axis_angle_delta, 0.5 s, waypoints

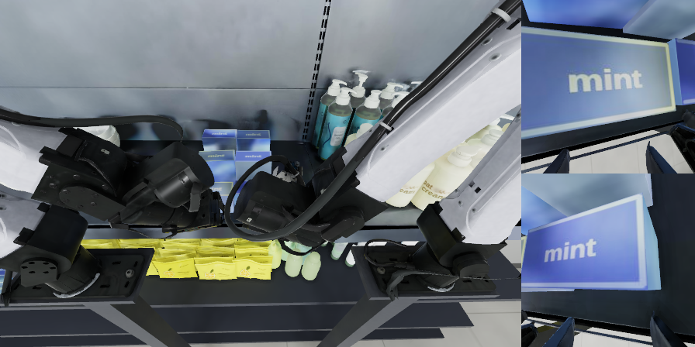R 121 -7 26, 62 35 -70, 0 -90 -44, 57. L 115 94 36, 48 -38 -79, -8 -92 39, 56. Camera -165 3 404, 75 -2 -66, -2 -100 1

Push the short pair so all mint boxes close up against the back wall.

right position: 0.2 0.8 0.7; rotation: 0.70 -0.56 -0.44 2.0; gripper: 5.6
left position: 0.9 0.9 -0.1; rotation: 0.30 -0.64 0.71 3.6; gripper: 5.6
